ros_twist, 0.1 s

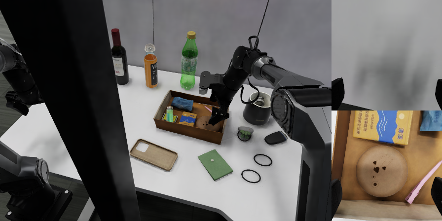R 409 -78 94, 1 29 -96, 99 11 4, 95. L 211 422 131, 15 8 -99, 23 -97 -4, 99. Camera -183 -91 653, 68 20 -70, 29 -96 0

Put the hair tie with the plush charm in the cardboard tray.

right_twist: {linear: {x: -0.006, y: -0.080, z: 0.005}, angular: {x: -0.14, y: 0.15, z: -0.70}}
right_gripper: {position: 0.075}
left_twist: {linear: {x: 0.000, y: 0.000, z: 0.000}, angular: {x: 0.00, y: 0.00, z: 0.00}}
left_gripper: {position: 0.099}
